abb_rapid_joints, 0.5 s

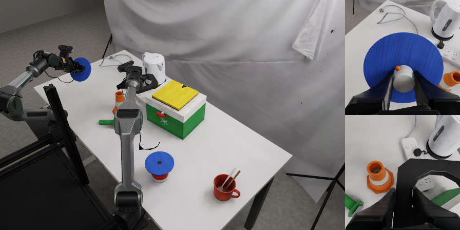R joints 32 129 -127 11 54 -29, 366 172 213, 29 58 -76, 94 -31 13, 26. L joints 28 42 -43 1 48 -5, 199 405 270, 66 33 -67, 50 -86 7, 30. Camera -230 -798 1037, 49 55 -68, 75 -67 0
T_ROB_R: MoveAbsJ [32.0,129.0,-126.5,11.3,53.8,-29.3], vmax, fine, tool0;
T_ROB_R: g_MoveTo 26.0;
T_ROB_L: MoveAbsJ [28.0,42.4,-42.9,0.8,48.4,-5.1], vmax, fine, tool0;
T_ROB_L: g_MoveTo 29.8;

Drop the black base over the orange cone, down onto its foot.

T_ROB_R: MoveAbsJ [35.3,133.1,-124.2,26.7,49.5,-45.9], vmax, fine, tool0;
T_ROB_R: g_MoveTo 11.2;
T_ROB_L: g_MoveTo 17.6;
